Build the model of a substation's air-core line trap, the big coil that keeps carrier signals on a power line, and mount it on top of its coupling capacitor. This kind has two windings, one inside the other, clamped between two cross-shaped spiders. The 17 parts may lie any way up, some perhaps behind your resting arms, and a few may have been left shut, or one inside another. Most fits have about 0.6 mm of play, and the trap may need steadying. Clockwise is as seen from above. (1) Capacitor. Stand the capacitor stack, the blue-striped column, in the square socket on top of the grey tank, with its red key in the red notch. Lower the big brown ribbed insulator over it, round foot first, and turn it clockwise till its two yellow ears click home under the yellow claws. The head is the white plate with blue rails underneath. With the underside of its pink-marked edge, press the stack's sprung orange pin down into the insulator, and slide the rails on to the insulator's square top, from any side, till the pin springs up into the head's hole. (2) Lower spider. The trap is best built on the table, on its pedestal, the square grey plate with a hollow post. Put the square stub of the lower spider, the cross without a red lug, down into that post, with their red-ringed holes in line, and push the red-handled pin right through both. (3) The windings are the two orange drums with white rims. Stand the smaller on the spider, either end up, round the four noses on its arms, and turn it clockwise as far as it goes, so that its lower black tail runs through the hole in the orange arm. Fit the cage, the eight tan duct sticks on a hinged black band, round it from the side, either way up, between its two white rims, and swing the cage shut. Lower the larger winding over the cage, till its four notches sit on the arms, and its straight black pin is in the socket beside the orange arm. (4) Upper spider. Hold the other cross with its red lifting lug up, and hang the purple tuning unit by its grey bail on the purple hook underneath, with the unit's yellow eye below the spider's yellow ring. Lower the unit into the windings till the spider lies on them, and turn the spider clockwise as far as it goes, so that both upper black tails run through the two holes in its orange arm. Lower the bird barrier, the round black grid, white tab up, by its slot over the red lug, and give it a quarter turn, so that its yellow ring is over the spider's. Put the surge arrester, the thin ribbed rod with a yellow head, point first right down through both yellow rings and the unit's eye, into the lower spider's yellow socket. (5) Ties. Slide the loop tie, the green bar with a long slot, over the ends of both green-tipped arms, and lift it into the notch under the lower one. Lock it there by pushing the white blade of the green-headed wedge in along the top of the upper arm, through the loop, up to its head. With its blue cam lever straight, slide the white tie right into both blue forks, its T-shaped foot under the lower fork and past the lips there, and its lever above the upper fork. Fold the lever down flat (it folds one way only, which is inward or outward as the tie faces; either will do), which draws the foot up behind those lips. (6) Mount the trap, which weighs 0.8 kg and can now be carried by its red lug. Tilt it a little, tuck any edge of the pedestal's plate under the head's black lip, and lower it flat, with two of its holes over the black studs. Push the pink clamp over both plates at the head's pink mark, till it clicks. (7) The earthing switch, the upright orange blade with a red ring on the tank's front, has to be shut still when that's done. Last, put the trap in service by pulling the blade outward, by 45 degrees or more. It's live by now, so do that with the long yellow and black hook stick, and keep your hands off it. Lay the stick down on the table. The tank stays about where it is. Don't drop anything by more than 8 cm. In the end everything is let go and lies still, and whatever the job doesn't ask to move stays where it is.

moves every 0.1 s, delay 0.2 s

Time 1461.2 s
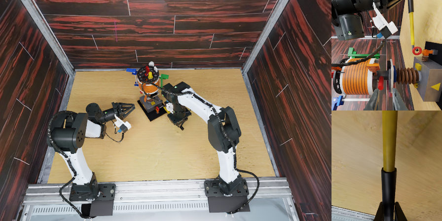C559 R522715354508599486584501554014 L464699374592500539500600501021

L501501498
hold
hold
hold
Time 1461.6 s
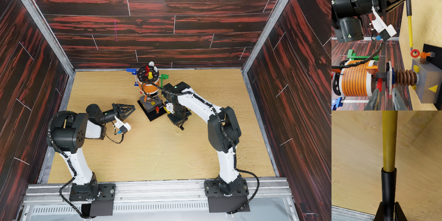C559 R522715354508599486584501554014 L465700372592500538500600501021

R500498502
R500497502499501501490
R499497502
R497497502499501502490
R497499501
R497500500498501502490
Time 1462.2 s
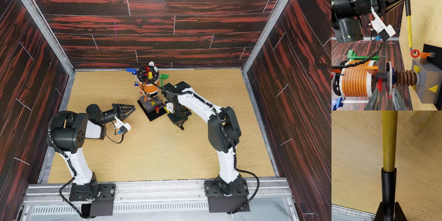C559 R522714354508599485584501554014 L465700372592500538500600501021

R498501501
R498501501
R498501502
R499501502
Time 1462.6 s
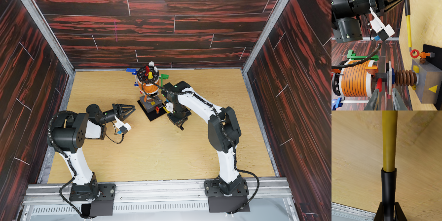C559 R522714354507598484584503553014 L465700372592500538500600501021

R499501503
R499502503
R499502503
R499502503
R499502503
R499502503
R499502503
R499502503
R499502502
R500503501
R500504500
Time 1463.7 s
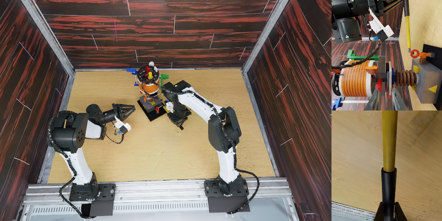C559 R521713354506599484585503553014 L465700372592500538500600501021

R500504500
R500504500
R500504500
R500504500
R500504500
R500504500
R500504500
R500503500
R500502500
hold
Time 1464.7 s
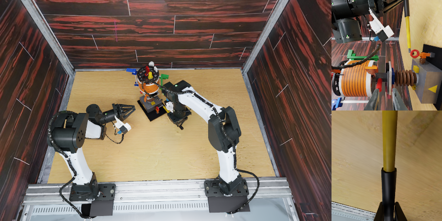C559 R521714354506599484585504553014 L465700372592500538500600501021

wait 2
R497501499
R495501497
R494502497
R492502496
R491502495
R491501495
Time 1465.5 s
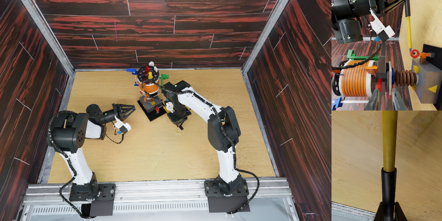C559 R521714354506598483585504552014 L465700372592500538500600501021

R490501495500499501490
R490501495
R490501495
R490501495
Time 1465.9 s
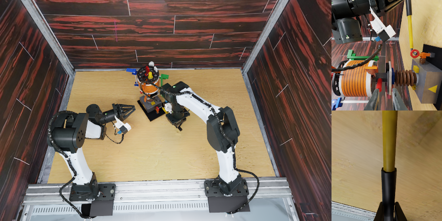C559 R520714353506598483585504552014 L465700372592500538500600501021

R492501497
R494501498
R495501499
R496501499
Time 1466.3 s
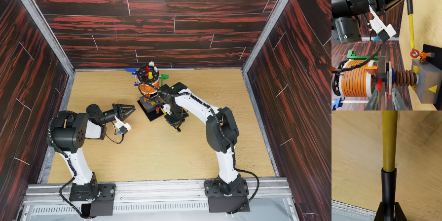C559 R518714352506598483585504553014 L465700372592500538500600501021

R496501499
R496501499
R496501499
R496501499
R496501500
R497501500
R498501501
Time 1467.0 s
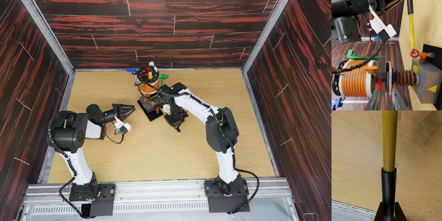C559 R517714351506598483585504553014 L465700372592500538500600501021

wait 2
R501501498
R502502495
R504502492499500500490
R506501489
R509501484
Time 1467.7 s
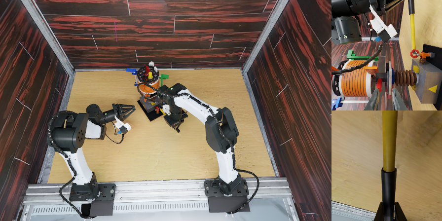C559 R517715351505598483585504553014 L465700372592500538500600501021

R512503480
R513505478497500498490
R513507478497500498490
R511510481
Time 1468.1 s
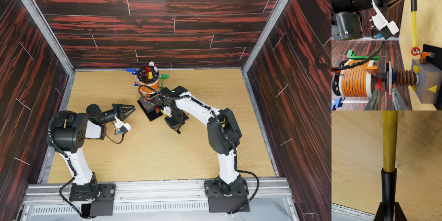C559 R518717349504599484585505553014 L465700372592500538500600501021

R510512483
R506508489
R503505494
R502503497503500502490
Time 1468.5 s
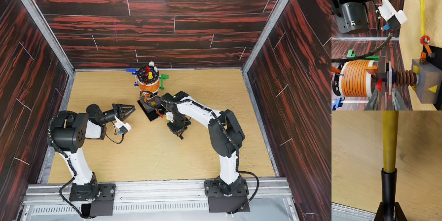C559 R522721343507598480585505553014 L465700372592500538500600501021

R503503496503500502490
R502500497
R502499497
R501500498
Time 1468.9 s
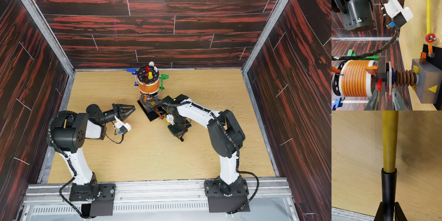C559 R522724342507598480585505552014 L465700372592500538500600501021

R502503497
R502502497
R502500497
R502497498
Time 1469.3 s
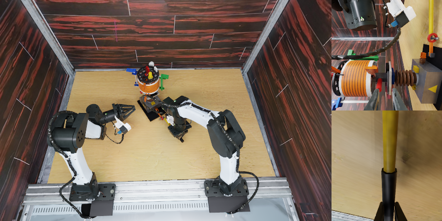C559 R522726342506598481585505552014 L465700372592500538500600501021

R502496497
R502496497
R502496497
R502496497
R502496497
R502496498
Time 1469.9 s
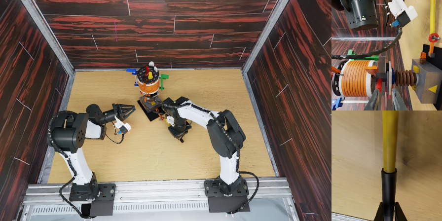C559 R522727342506598481585505552014 L465700372592500538500600501021

R501496499
R500497500
R500498500
R500498500
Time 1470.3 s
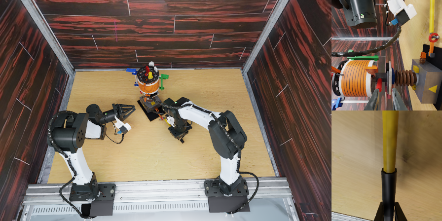C559 R523726341506598482585505552014 L465700372592500538500600501021

R501498500
R501498501
R501498500
R501498500
R501498500
R501498501
R501498501
R501498500
R501498500
R501498501
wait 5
R501499503
R502500506
R502500506
R504500507
R506500508
R507500508
R507500508
R508500508
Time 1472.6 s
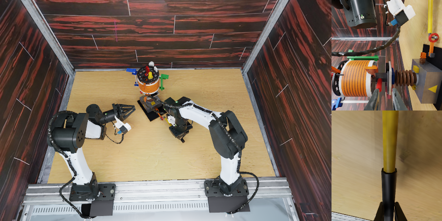C559 R524726342505598482585505552014 L465700372592500538500600501021

R507500507
R508500507
R508500507
R508500506
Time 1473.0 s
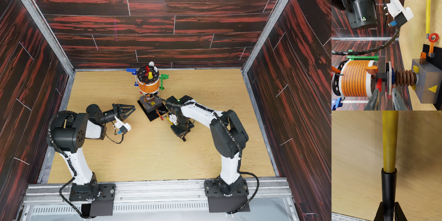C559 R526726344505598482586505551014 L465700372592500538500600501021

R508500506
R509501506
R508500506
R508500506
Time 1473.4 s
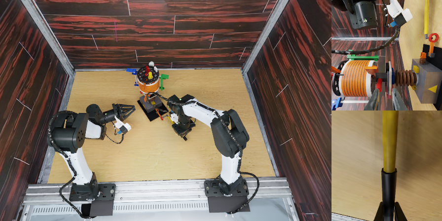C559 R527726345504598482586506551014 L465700372592500538500600501021

R508500505
R507500504
R505501504
R504501503
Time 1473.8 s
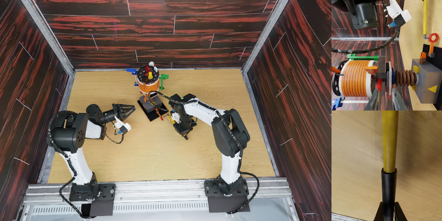C559 R529726346504598482586506551014 L465700372592500538500600501021

R504500503
R504500503
R504500503
R504501502
R504500503
R503500502
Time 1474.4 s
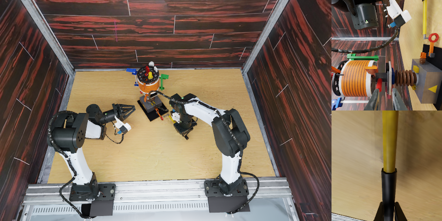C559 R529726346504598482585506552014 L465700372592500538500600501021

R503500502
R503500502
R503500502
R503500502
R503500502
R502500502
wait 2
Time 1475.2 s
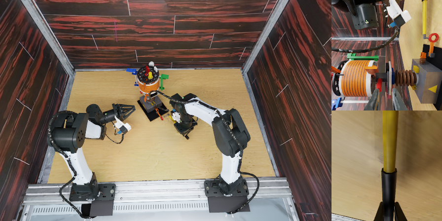C559 R530726346505598482585506552014 L465700372592500538500600501021

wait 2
R505504501502502501490 L494493504497498499500
R510506502504504502490 L488487509493495498500
R515508502506506504490 L483482514487492497500
R515507504509507505490 L479475519483489496500
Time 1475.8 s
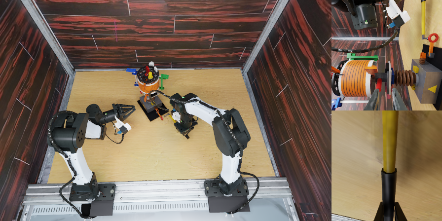C559 R530726347505598482585505552014 L465700372592501538500600499021

R512506507511508506490 L478475523480487495500
R510507509511508507490 L479479525478486494500
R507510509510507506490 L479485524475485493500
R504513509509506505490 L478488522475484493500
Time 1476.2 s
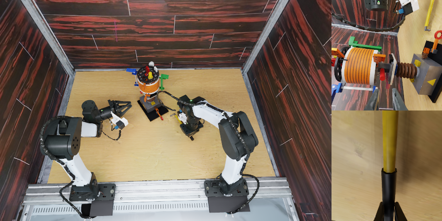C559 R537728346501599487588505547014 L460695376589504545504599484021

R499515508507504504490 L478486520475483493500
R496516508505503504490 L477485519477483493500
R495514507504503503490 L477484518477483493500
R496513506503502502490 L476486516478482493500
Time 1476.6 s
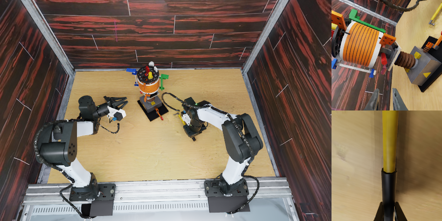C559 R540732347498600492590505543014 L454694381582511556514591461021

R497512503502502502490 L476486514478482493500
R498511501 L476486512478482493500
R498510500 L476485510479482493500
R498509500 L475485508480481493500
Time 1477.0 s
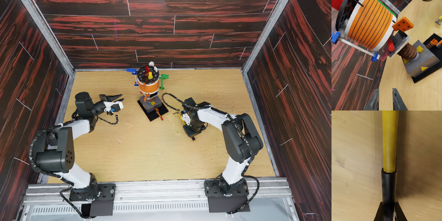C559 R539733348497600495590505543014 L449693384574520564527578444021

R498508499 L475486505480481493500
R499508499 L475486503480481493500
R499508499 L475485501481481493500
R499508498 L475485499481480494500
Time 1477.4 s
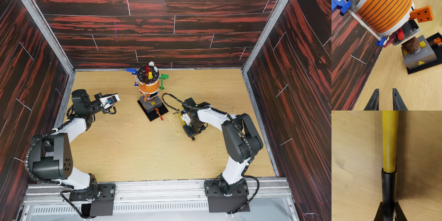C559 R539733348496600495590505543014 L443693385565531570542562433021

R499508498 L474485496482480494500
R499508499 L474485495482479494500
R498508499 L474485492483479494500
R498508499 L474485489483479495500
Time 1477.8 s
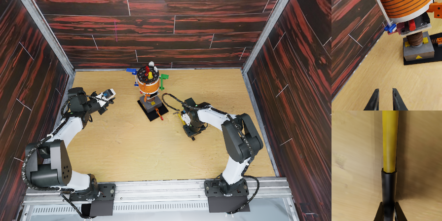C559 R539734348496600495590505543014 L437692384554543572557544431021

R498508499 L474484486483479495500
R498508499 L474483484484478496500
R499508499 L475484481484478496500
R499507499 L475485479484478496500
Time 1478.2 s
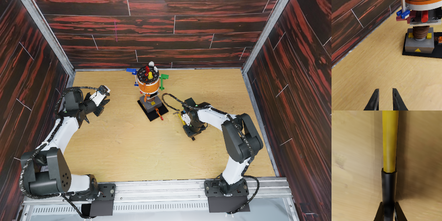C559 R539734348496600495590505543014 L431692380543555571572526436021

R499505499 L474485476484477497500
R499503500 L475485474484477497500
R499503500 L476484470485477498500
R499503499 L476484467485476498500
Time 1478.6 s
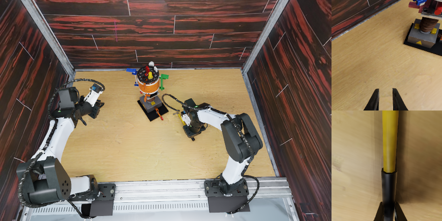C559 R539735348496600496590505543014 L425691373532567567585512448021

R499503499 L476484464485476499500
R499503499 L476484462485476500500
R499503499 L476484458485475500500
R499503499 L477485455485475501500
